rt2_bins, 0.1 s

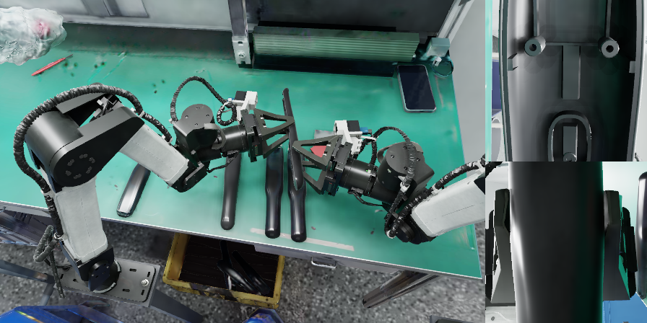R 263 8 147, 26 97 -1, -1 -1 -100, 68. L 326 36 150, 41 -91 -1, 1 -1 100, 37. Camera -83 -2 717, 48 17 -86, 19 -98 -9

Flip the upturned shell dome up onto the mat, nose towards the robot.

0 128 128 128 128 128 128 80 128 128 128 128 128 128 255
